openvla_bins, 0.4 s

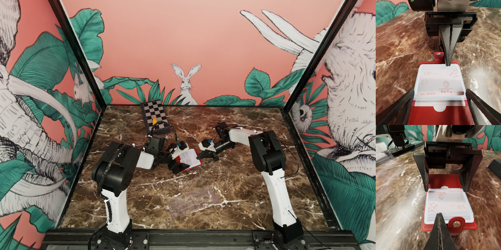R 56 165 973, -86 50 12, -34 -74 58, 0. L -19 168 964, 77 14 62, 35 72 -60, 93. Camera 878, 2 -63 -77

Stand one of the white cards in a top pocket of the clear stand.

128 128 128 128 128 128 0 128 128 128 128 128 128 255
